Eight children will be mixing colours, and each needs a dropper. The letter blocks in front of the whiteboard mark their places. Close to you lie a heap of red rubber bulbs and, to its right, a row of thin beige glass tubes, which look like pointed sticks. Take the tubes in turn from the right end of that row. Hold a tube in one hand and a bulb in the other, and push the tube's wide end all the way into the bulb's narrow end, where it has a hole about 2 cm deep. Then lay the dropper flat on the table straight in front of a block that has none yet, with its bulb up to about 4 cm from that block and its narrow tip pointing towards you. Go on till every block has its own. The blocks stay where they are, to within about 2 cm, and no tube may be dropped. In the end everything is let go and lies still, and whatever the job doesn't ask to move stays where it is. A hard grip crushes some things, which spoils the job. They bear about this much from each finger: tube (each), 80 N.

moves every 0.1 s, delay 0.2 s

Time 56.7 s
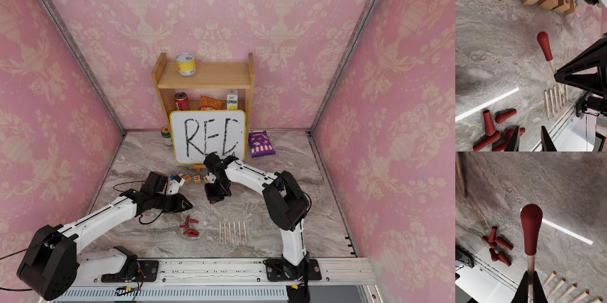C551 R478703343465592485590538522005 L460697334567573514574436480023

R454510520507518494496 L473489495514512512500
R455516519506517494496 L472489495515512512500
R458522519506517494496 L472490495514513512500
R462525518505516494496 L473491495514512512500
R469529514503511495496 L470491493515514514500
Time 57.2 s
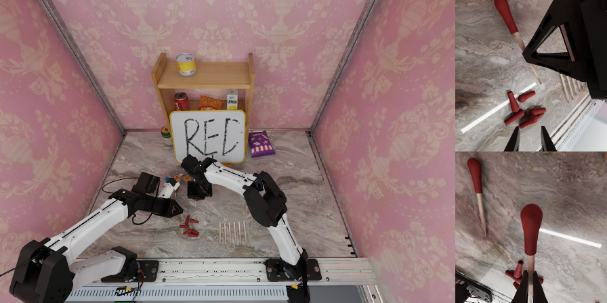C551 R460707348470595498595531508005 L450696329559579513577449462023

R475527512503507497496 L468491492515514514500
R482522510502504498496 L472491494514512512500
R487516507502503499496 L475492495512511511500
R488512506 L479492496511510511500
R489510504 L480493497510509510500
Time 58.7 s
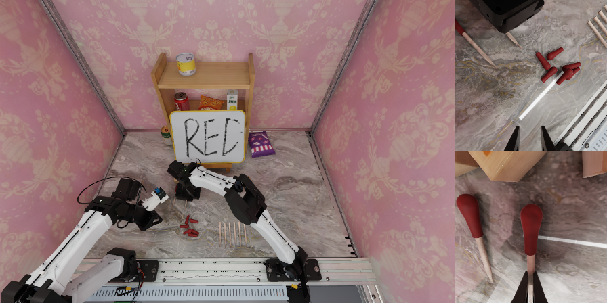C551 R451718352475597502597525499005 L433696321542589517569480431023

R497501502 L496493505504499501500
L496493505504498501500
L497493505504499501500
L498493505503499501500
L499496504
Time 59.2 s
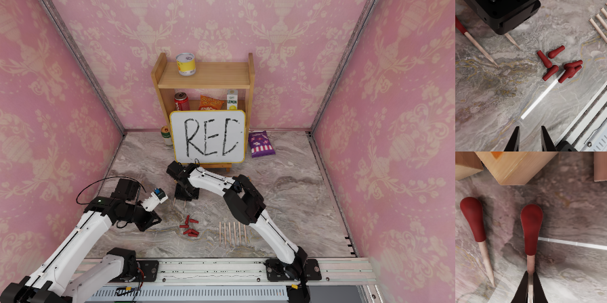C551 R450718353474597503597526499005 L432695322541589519570483430023

L499499502
hold
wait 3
R501500499500499500514
R501500499500500500511
R501500499500500500509
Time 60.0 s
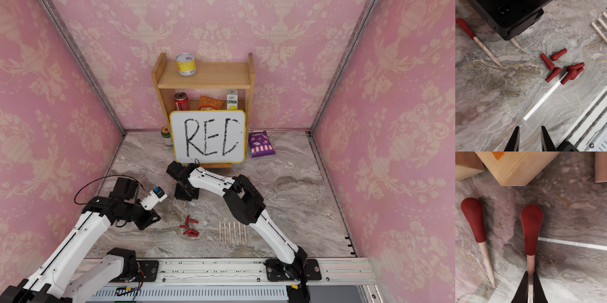C551 R450718353474597503597526499006 L432694323540589521570484430023

R503501499
R504501499
R504502499
R506496499
R507491499
R515479495
R523467492
R521466493
R524467493502500501500 L502501500500502500500
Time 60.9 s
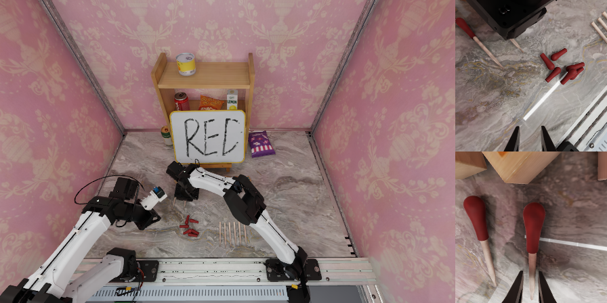C551 R454717350477597501597523498016 L432694323540589521570484430023

R528472490503499502500 L504502500500503501500
R536478484502499500500 L506502500500505502500
R524478492503499502500 L505501501501504502500
R521478496504499503500 L508502502501507503500
R524480495505499502500 L511503504502510505500
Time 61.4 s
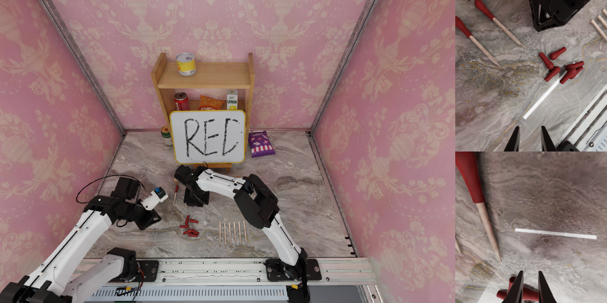C551 R466714342483598498598517499016 L432695322540590518568484429023

R533483490504498500500 L515504504502513506500
R524482494504499501500 L511501506504510505500
R523482495504499501505 L511500507505511505500
R526484493504499500505 L512500508505512506500
R535486488503498499500 L515501507504515507500
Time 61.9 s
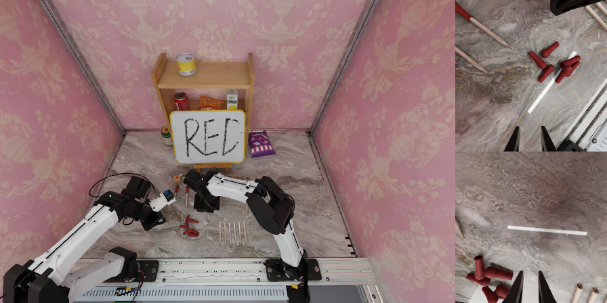C551 R477712336486599499599514500017 L436697322537592512560486422023

R526485493503499500500 L512501507504512506500
R525484493503499500500 L511501507504512505500
R527486492503499499500 L512501507504513506500
R536489485502498497500 L515502507503515507500
R528488490502499498500 L512501506503512505500
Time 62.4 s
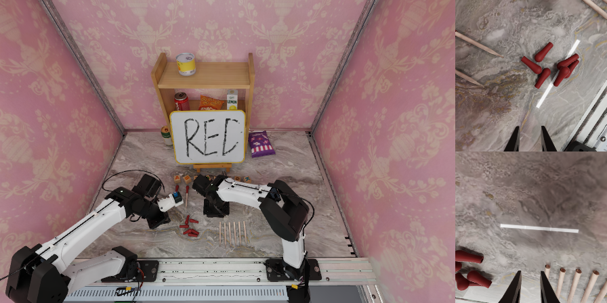C551 R491711328492600498600508502020 L442699323530595506547491412023

R529489490502499498500 L512502506504512505500
R531492489502499497500 L513502505504513506500
R539494484501499496500 L516503505503516507500
R530493489501499497500 L513502505503513505500
R528498490 L512502505503513505500
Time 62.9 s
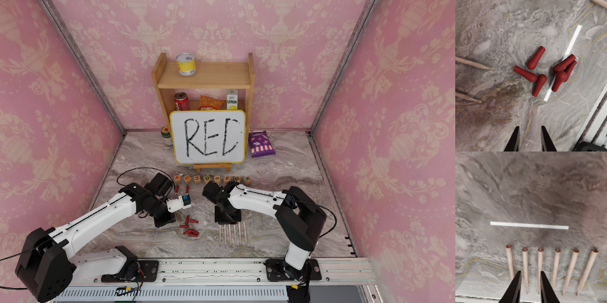C551 R502711321497600498600503503020 L446701324525597503534494406023

R529504489502499498500 L513503504503514506500
R535509485502499498500 L516505505502516507500
R523503492 L511504504502513505500
R515501497503499502500 L512506504502515507500
R511501500503499504500 L516507504503519508500
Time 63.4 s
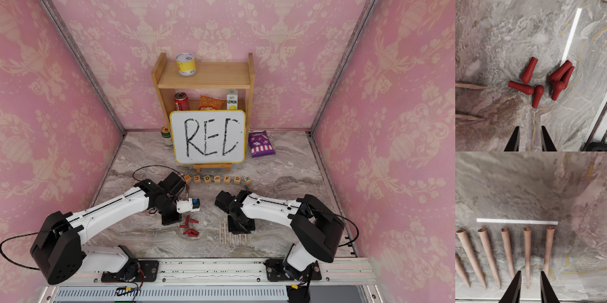C551 R517715313504600496600496504020 L452704325517598500518497402023

R508500501503500503500 L521511504502524511500
R504497503503500503500 L520514503502525512500
R496494506503500504500 L512510502502518509500
R496494506503500503500 L509509502502517508500
R497494505502500503500 L507508502502516507500
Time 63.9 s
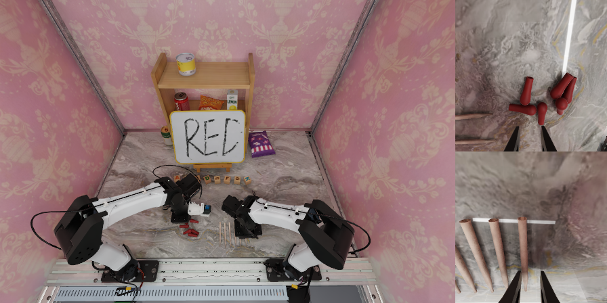C551 R520717312504600497600496504020 L459708326507600498495498400023

R498494505502500503500 L509509502501516507500
R498494505502500502500 L506508500501512506500
R498496503 L504507500501508504500
R498498502 L504506500501505502500
R498498502 L505507500501504502500
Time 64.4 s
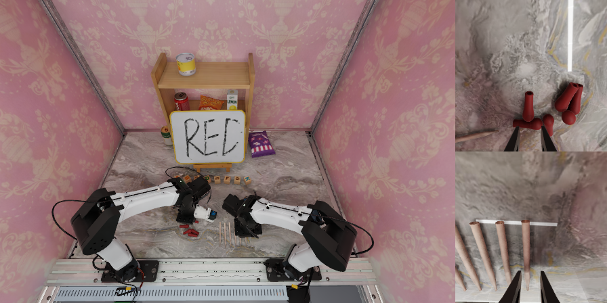C551 R519716313502600499600498504020 L461711327501600498482499402023

R498498501 L506508500500503502500
R498498501 L506509500500503502500
R498498501 L505507500
R499499501 L504504500
L503501499
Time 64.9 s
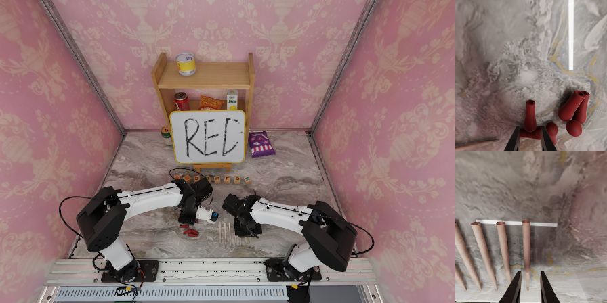C551 R519716313501600499600499504020 L463714328500600498481498402023

L502501499
L502501498
L501501498
hold
hold
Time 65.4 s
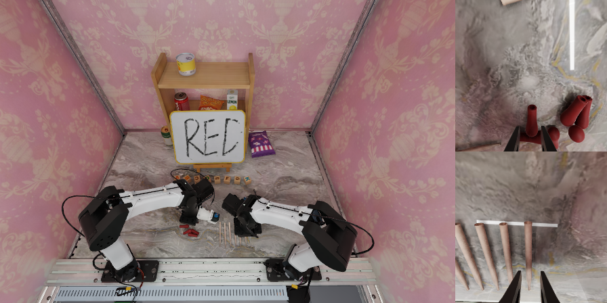C551 R519716313501600499600499504020 L464714328499600499479499402023

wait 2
R500504499 L498507499
R500509499 L498513499
R500511499 L498515499
R501513499 L497515498
R503514498 L497513498
R503514497 L497511499
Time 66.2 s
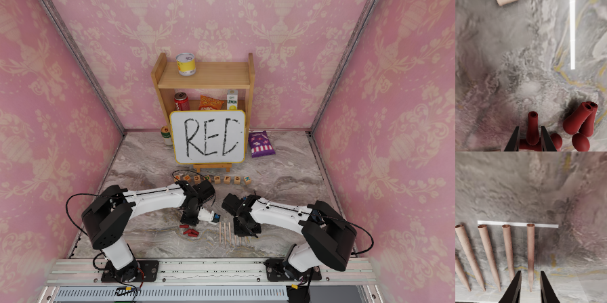C551 R518716314500600500600500504020 L464717328499600499479499402023

R503512497 L497509498
R503510497 L496507498
R504509497499500499495 L496506498500500500495
R504508497499500499495 L496506498500500500495
R504508496499500499494 L496506497499500500494
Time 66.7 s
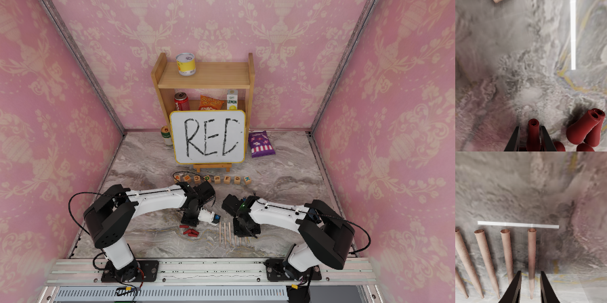C551 R518718314500600500600500504019 L464719328499600500479499402021

R503506497499500499494 L495506496499500500494
R502504498499500499495 L496505495498500500494
R503504499499500499495 L496505496499500501495
R503504498499500499495 L496505496498500501495
R503504498499500499495 L496505497498500502495
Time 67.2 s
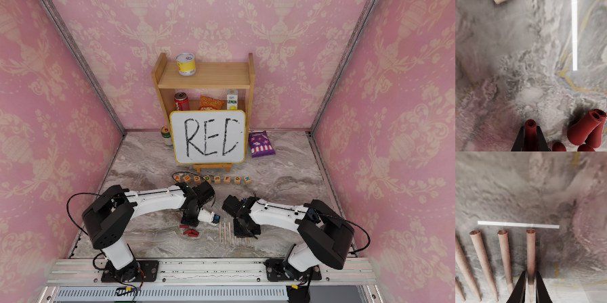C551 R518719314500600500600500504007 L464719328500600500478500402012

R503504497499499499495 L496505497499500502495
R503504497 L497505497499500502507
R503504497 L496505498
R503502497499500499507 L496504498
R503501497 L496502498
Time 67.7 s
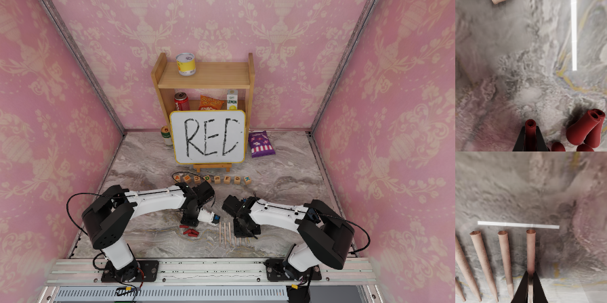C551 R518719314500600500600500504005 L464719328500600500478500402010

R503498497 L496494498
R503495497 L496486498
R503486498 L497478499503504498500
R503478498 L499470501507508493500
R500472499498497503500 L504464506513513488500
R495468502499494508500 L507464508516515486500
R492468504498492512500 L511469513517517485500
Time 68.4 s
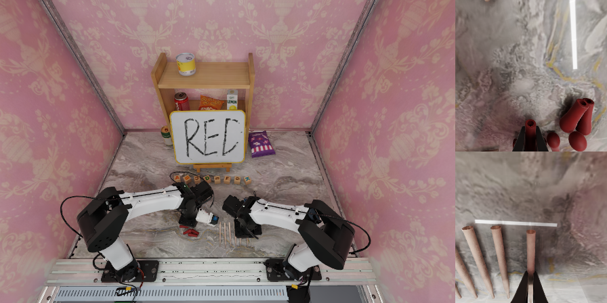C551 R520716313501600499600499505005 L463712327506600505471506405011

R490470503496490514500 L515473517517517485500
R485472504496489515500 L519476521518517485500
R482473504496488516500 L522477524518517484500
R479474505496488516500 L524479526518517482500
R477475507496488517500 L525479528518518481500
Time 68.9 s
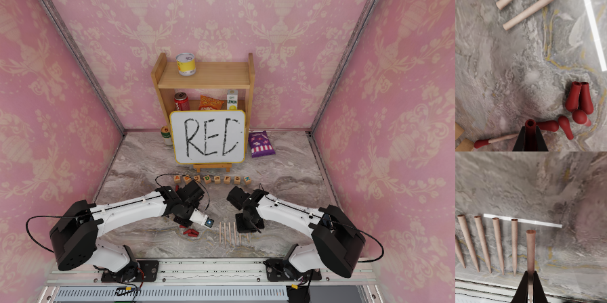C551 R518709316491599496599510513005 L466707330521596518455525414011

R475477508496488518500 L528479528519518480500
R474480509496488517500 L530478528519519479500
R474483509496488517500 L531476528520519479500
R473483510496488518500 L532474529520519478500
R472483512497488519500 L533473528521519478500
